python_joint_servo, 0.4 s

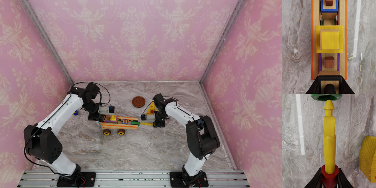R joints 23 100 71 -54 -13 -67, 295 -139 70, 2 25 -97, 100 1 2, 26. L joints -15 95 87 -77 14 74, 293 183 161, 0 -26 -97, -100 -1 0, 31. Camera -114 -57 872, 64 1 -77, 0 -100 -1
right.servo_j([0.404, 1.743, 1.232, -0.938, -0.231, -1.163])
right.gripper.move(0.026)
left.servo_j([-0.265, 1.662, 1.512, -1.341, 0.252, 1.290])
left.gripper.move(0.031)

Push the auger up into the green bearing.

right.servo_j([0.513, 1.787, 1.308, -0.945, -0.231, -1.044])
right.gripper.move(0.016)
left.servo_j([-0.264, 1.662, 1.512, -1.342, 0.252, 1.291])
left.gripper.move(0.025)
